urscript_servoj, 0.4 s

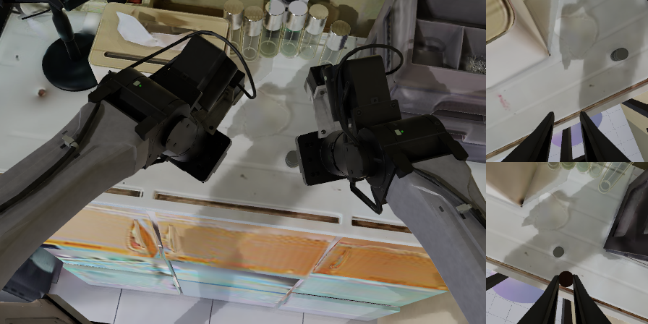R joints 22 79 64 -49 2 0, 301 -98 91, 39 14 -91, 37 -93 2, 22. L joints -28 83 66 -54 1 -1, 283 74 82, 29 -16 -94, -46 -89 1, 40. Camera 2 12 706, 40 0 -92, 12 -99 6
servoj([0.3885, 1.3813, 1.1111, -0.8616, 0.0363, 0.0050]) # right
rq_move(194) # right
servoj([-0.4902, 1.4446, 1.1545, -0.9384, 0.0141, -0.0185]) # left
rq_move(145) # left

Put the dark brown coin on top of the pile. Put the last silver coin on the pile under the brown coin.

servoj([0.4372, 1.4828, 1.1718, -0.8555, 0.0440, 0.0054]) # right
rq_move(213) # right
servoj([-0.4835, 1.4400, 1.1044, -0.8858, 0.0056, -0.0146]) # left
